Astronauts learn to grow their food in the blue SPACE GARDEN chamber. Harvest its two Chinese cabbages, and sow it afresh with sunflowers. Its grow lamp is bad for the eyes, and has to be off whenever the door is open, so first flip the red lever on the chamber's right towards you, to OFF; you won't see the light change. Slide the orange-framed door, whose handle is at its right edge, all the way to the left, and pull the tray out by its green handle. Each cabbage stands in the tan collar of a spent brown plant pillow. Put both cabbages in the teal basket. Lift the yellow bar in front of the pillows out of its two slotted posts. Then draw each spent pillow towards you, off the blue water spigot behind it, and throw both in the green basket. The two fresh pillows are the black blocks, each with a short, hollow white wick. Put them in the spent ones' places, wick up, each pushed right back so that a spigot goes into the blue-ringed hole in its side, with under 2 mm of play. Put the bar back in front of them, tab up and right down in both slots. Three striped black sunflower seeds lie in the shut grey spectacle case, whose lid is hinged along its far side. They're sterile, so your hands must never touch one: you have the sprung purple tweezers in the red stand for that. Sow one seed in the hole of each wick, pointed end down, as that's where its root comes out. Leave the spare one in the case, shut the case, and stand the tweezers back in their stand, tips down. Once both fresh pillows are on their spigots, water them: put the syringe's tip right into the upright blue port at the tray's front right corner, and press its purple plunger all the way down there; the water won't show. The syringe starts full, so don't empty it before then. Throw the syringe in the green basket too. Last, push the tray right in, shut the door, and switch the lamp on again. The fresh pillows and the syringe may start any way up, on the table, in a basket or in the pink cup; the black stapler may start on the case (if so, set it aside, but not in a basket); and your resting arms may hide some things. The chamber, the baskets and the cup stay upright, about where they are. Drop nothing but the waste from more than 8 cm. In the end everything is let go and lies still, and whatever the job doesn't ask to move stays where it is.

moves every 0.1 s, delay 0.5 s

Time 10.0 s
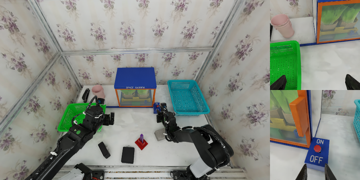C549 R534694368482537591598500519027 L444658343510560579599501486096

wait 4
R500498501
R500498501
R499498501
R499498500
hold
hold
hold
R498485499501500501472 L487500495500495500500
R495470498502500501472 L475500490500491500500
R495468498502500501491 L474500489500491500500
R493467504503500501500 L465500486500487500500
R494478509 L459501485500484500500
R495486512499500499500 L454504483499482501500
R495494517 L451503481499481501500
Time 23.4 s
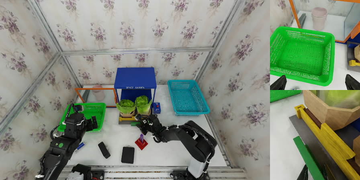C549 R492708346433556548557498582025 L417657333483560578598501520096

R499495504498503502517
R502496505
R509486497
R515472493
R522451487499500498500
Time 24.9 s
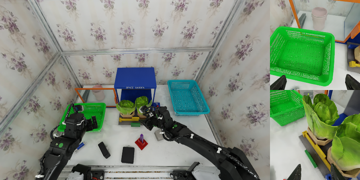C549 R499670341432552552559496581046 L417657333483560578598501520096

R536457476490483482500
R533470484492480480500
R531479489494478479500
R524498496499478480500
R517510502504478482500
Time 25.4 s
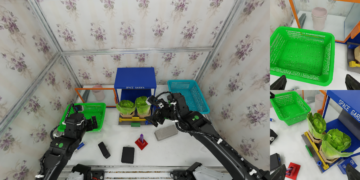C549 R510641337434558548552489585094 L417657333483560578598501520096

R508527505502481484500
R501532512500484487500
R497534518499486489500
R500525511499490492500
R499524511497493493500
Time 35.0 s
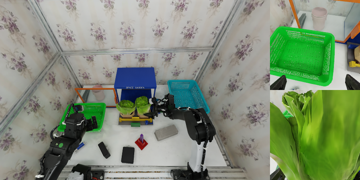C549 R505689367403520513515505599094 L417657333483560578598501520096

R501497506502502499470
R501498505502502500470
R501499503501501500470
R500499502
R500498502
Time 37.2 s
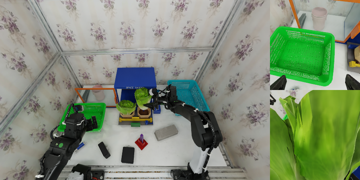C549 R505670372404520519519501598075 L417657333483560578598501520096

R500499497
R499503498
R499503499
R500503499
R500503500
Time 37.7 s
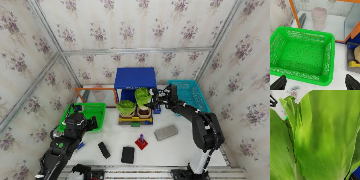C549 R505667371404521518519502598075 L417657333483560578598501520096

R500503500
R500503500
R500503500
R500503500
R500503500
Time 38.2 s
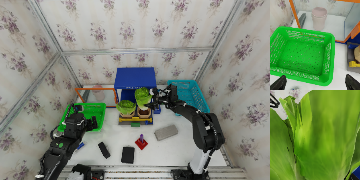C549 R505667370403520517518502598075 L417657333483560578598501520096

R500502501
R500502501
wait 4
R513495497501503496490
R525488492503506492490
R537485488503508488490
R545480486506510485490
R545483485505510484490
R545490486504510483490
R545494488503510482490
R542494490503509482490
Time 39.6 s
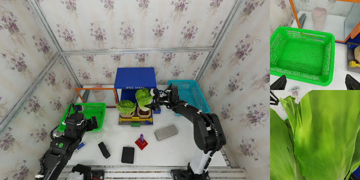C549 R508667369405523518519502598075 L417657333483560578598501520096

R544492493504509482490
R545490495505509481490
R542491496504509483490
R542493501504509482490
R543495504505509482490
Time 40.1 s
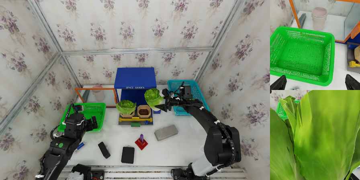C549 R526662365413538532531491595075 L417657333483560578598501520096

R540495506505509483490
R540498512504509483490
R539499517504509483490
R539499521505509483490
R539506525503509484490
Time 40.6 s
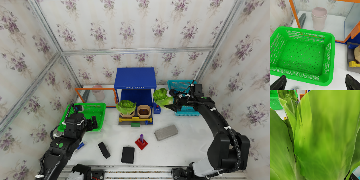C549 R542661365426552543538480590075 L417657333483560578598501520096

R539511528502510484490
R538511532503510484490
R530506525503508487490
R529504528504507487490
R530502533505508487490
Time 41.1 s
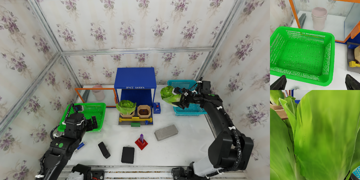C549 R556660371442561554542466584075 L417657333483560578598501520096

R534503540506509486490
R529503532505508489490
R529504532505507489490
R529503534505508488490
R532503541506508487490
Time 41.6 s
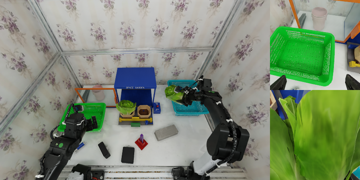C549 R567666380457569558543459580075 L417657333483560578598501520096

R527501534505507489490
R527503534505507489490
R528503535505508489490
R531504541506509488490
R526502533505508490490
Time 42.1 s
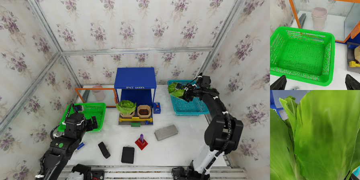C549 R576671392470571563543451576075 L417657333483560578598501520096

R526505533505508490490
R527506534505507489490
R528507539506508488490
R524519531505507490490
R519530520504506493490
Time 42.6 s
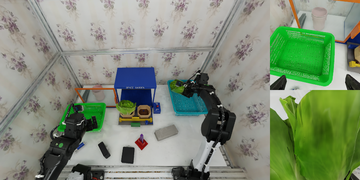C549 R584676404482572567541444572075 L417657333483560578598501520096

R513523512503504495490
R510524509503503496490
R509523508503503497490
R508523506503503497490
R508524506502503497490
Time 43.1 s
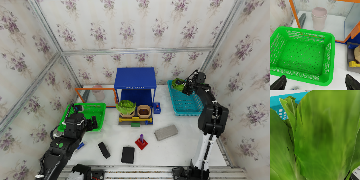C549 R591683415493571570539438568075 L417657333483560578598501520096

R508516506502503497490
R508507506502503498490
R507501505502503498521
R507500504502503498521
R507500503502503498518
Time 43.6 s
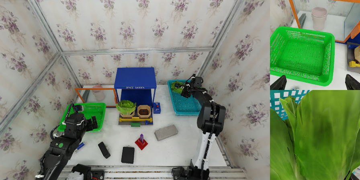C549 R591693416495571570539437567075 L417657333483560578598501520096

R507502502501502498500
R506504500
R504505499
R503489499
R501474499
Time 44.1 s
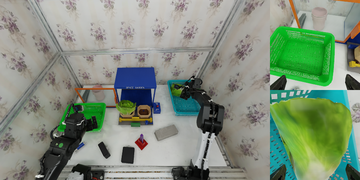C549 R592695417496570571538435566094 L417657333483560578598501520096

R496454495498500501500
R491438491498499502500
R480448478496498503500
R471458466494496505500
R462468459494495506500
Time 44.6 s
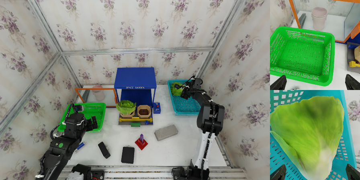C549 R593694418498569572538434565095 L417657333483560578598501520096

R466477468495496506500
R464482469495495507500
R464484468495495508500
R460483462493494508500
R466479470496495507500
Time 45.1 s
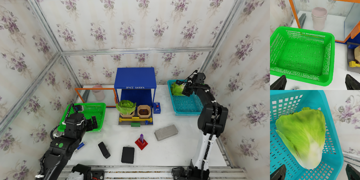C549 R591682414497572569539437567095 L417657333483560578598501520096

R464475471497495507500
R463478468496495508500
R458481462494495509500
R465482470495495508500
R464481469495495508500
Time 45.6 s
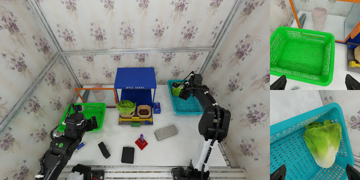C549 R580680403490577563539445574095 L417657333483560578598501520096

R463481468495495508500
R458482462493495509500
R464482469495495508500
R464481470495495508500
R463483468494496508500
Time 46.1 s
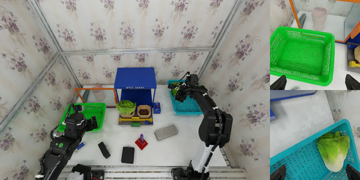C549 R568677395483579558538451578095 L417657333483560578598501520096

R458484464492495509500
R464484469494495508500
R464482470494495508500
R463483469493496508500
R457483466491495509500
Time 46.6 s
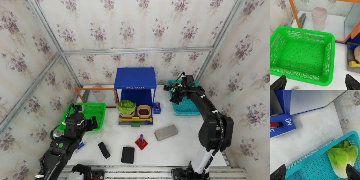C549 R557674387475581553537457583095 L417657333483560578598501520096

R463482471493495508500
R463479472494496509500
R463475475494496509500
R457472474494495510500
R463473477496495509500
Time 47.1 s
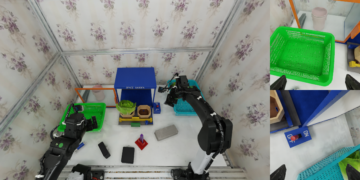C549 R544673380468583546535465587095 L417657333483560578598501520096

R462477477494495509500
R462481477492496509500
R456478477491495509500
R463485480492496508500
R462491480490496507500
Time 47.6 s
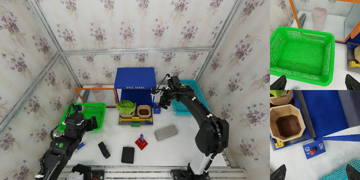C549 R530671374460584537531474591095 L417657333483560578598501520096

R462493480488496507500
R455489481488495508500
R463490481490495507500
R463490479490495507500
R465490480489496507500
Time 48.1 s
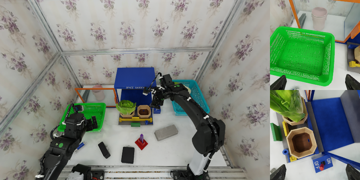C549 R515665369452582532528480594095 L417657333483560578598501520096

R462488483490495508500
R464489482490495507500
R471496482491496505500
R478500485492497504500
R482503487493498503500
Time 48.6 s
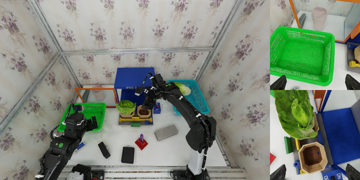C549 R502664366446581523524489596095 L417657333483560578598501520096

R484502490494498503500
R484500491495498503500
R485497492497498504500
R485495493498498504500
R485495493498498504500
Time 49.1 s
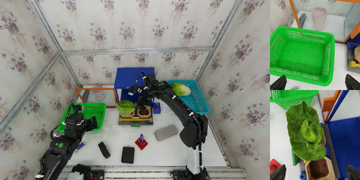C549 R491663365441579516521496598095 L417657333483560578598501520096

R485497493497498504500
R488497493497498504500
R490495494498498503500
R492493494498498503500
R492493493498498503500
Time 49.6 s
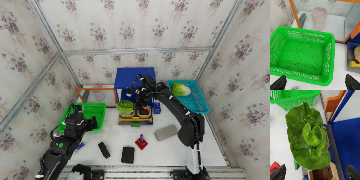C549 R488666364441580514521499598095 L417657333483560578598501520096

R492493493498498503500
R493493493498498503500
R494493494499498503500
R496496495
R499499496
R500499498
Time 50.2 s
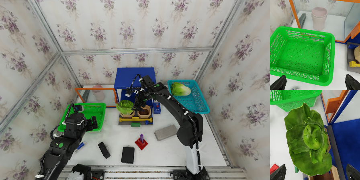C549 R486667364440579513521500598095 L417657333483560578598501520096

R501499498
hold
hold
hold
hold
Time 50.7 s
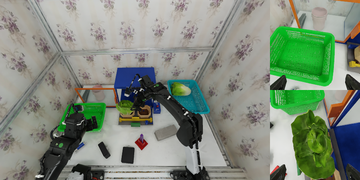C549 R484665363438578512520501598095 L417657333483560578598501520096

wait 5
R501498500
R501498500
R501497500
R501497500
R501497500
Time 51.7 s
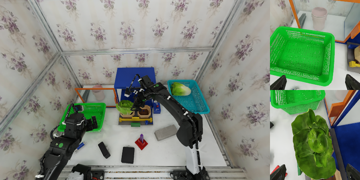C549 R484666363438578511520502598095 L417657333483560578598501520096

R493503501
R485509502
R479517503
R476524507
R479531511
R481537514499502498500
R484538514498502497500
R485535513499502498500
R489527511
R492520511
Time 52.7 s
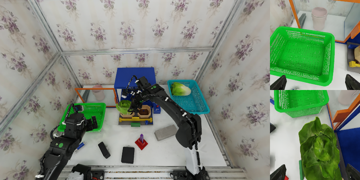C549 R479666361436576511518501598095 L417657333483560578598501520096

R495517510
R496518509
R497518509499502498460
R497518508499501498460
R497517507499501498469
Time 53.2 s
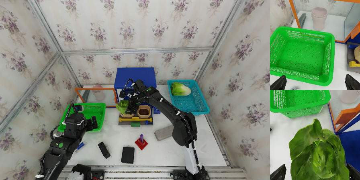C549 R474672362437577510518502598095 L417657333483560578598501520096

R499514504498501498487
R500513502498501497491
R501513501498501497492
R502513500497501497492
R502513499497501497490
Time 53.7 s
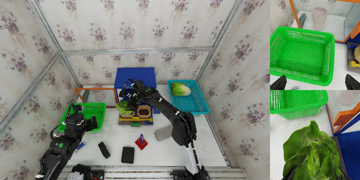C549 R473673364436576512519500598056 L417657333483560578598501520096

R503513499497501497490
R503506499497500497490
R503499499497500497490
R505492499498500497490
R508485498498500497490
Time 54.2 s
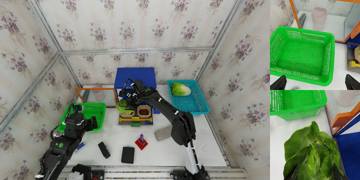C549 R472673364436576513519500598053 L417657333483560578598501520096

R514475497
R518465496
R522456495
R524450496
R519462495
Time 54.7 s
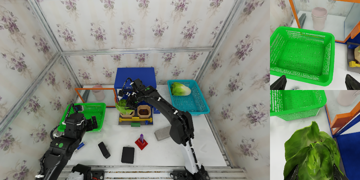C549 R472673365437577512519501598053 L417657333483560578598501520096

R513478492
R508491490498498500490
R505492491
R504490494
R503490494
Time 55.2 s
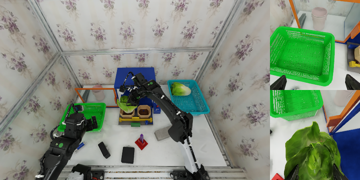C549 R476662366438578513521501598052 L417657333483560578598501520096

R503489495
R503488495
R503487496
R503487497
R503488498502500501504
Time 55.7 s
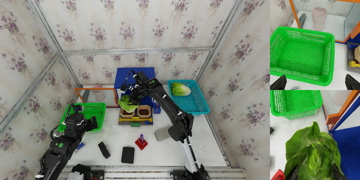C549 R478661365440579511521502598052 L417657333483560578598501520096

R502490499
R500494501502500501490
R498496502
R498496502502500501504
R498496502
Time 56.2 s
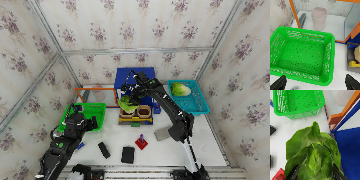C549 R479660364439579509519503598052 L417657333483560578598501520096

R498497502502500501490
R498497502
R498497502501500501504
R498498502
R499499502
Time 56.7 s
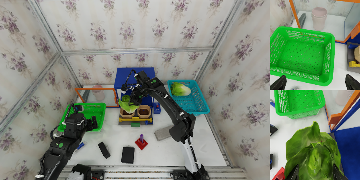C549 R479659363439579510519503598052 L417657333483560578598501520096

R499503501500500500490
R500507500
R500507500499500499504
R500505499
hold
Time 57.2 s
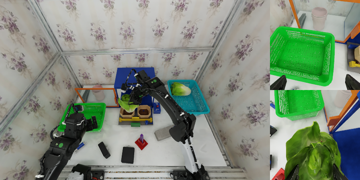C549 R479657364438578511519501598052 L417657333483560578598501520096

hold
R514494497500500496500 L514505504498501500500
R527487494500500493500 L528510509496502500500
R526487495500501493500 L524508508497501500500
R535492494500501490500 L524508510496499499500
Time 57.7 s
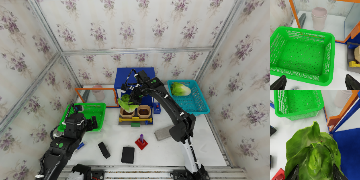C549 R479658364438578511519502598052 L417657333483560578598501520096

R542500491498501487500 L523504511497498499500
R549500488498501485500 L532503513497499498500
R541497490499501488500 L524502510
R542495490502502489500 L523505510498498499482
R544498489504501489500 L526505511498498499482
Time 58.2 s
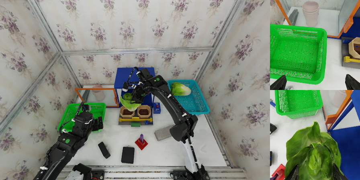C549 R483653364440579513519499598052 L425662335487565575599502515096

R549500490506501488500 L535506514497500499490
R537498498507501492500 L527504511
R537497503509502491500 L526504511498499499500
R538501504509502490500 L528504512497499499500
R545505503508502487500 L536506515496500499500
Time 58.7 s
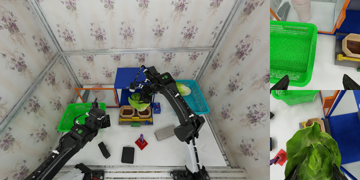C549 R498652361450586514521496598052 L436666338490570571599502512083

R537503504507502490500 L527507510496500500500
R538502506507502489500 L526508508496500500500
R540505506505502487500 L529508509495501499500
R547508506504503485500 L537511512494502499500
R538507505503503487500 L529511507494501500500
